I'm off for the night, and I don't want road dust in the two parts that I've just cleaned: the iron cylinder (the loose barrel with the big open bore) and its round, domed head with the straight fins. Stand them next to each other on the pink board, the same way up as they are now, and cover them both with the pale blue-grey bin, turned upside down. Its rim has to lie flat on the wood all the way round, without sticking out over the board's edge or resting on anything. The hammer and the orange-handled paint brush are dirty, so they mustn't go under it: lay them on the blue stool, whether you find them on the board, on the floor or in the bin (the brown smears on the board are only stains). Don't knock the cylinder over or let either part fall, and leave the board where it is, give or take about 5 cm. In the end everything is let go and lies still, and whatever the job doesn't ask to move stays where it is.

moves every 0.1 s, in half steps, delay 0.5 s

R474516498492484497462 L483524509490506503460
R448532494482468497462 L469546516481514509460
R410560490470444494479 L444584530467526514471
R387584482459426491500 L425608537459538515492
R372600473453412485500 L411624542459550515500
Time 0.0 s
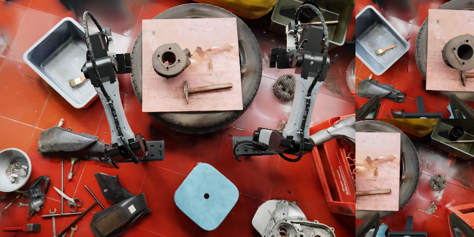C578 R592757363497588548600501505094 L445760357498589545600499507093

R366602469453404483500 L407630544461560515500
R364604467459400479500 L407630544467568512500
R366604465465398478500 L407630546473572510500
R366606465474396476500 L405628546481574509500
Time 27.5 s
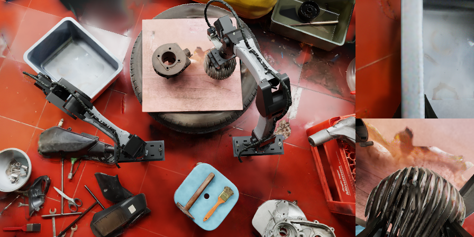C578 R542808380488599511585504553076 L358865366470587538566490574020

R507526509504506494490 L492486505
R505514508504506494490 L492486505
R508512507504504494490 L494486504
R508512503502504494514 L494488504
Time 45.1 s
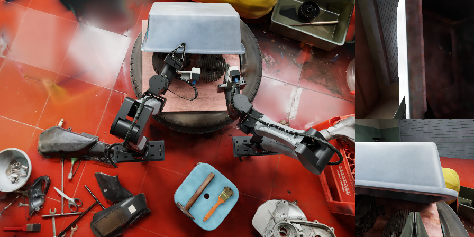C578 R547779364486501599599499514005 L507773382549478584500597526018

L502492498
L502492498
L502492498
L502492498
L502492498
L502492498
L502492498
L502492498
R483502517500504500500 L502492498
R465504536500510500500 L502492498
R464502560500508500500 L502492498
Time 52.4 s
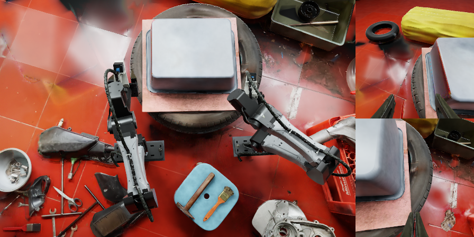C578 R571796345511569571599491493005 L452773354495545589600500505055

R478484523518476495500
R481496507508484497500
R488510499502490496500
R494518496498494496500
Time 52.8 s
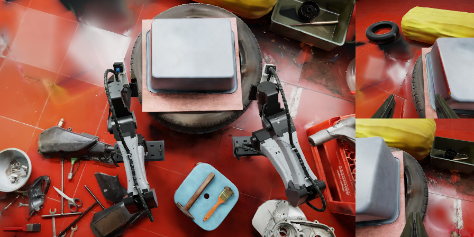C578 R580785354505553585600502493005 L452773354495545589600500505055

R496520496496496496500
R498518496
R500510496
R500508498
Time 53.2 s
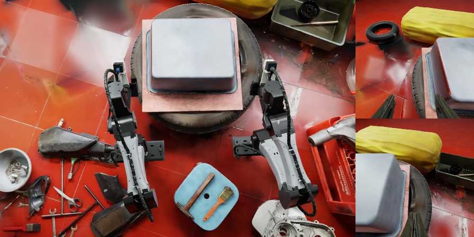C578 R578780359497543590600502502005 L452773354495545589600500505055

R500506498
R500504498
hold
hold
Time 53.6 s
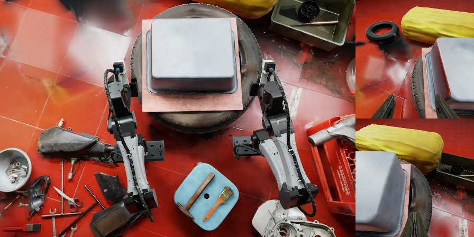C578 R578782359496543590600501504005 L452773354495545589600500505055

hold
hold
hold
hold
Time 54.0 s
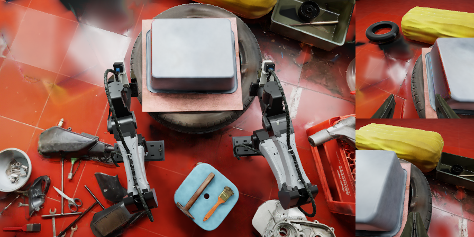C578 R578782359496543590600500504005 L452773354495545589600500505055

hold
hold
hold
hold
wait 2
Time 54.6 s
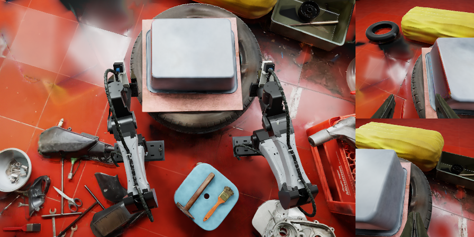C578 R578783358496544590600500504005 L452773354495545589600500505055

done
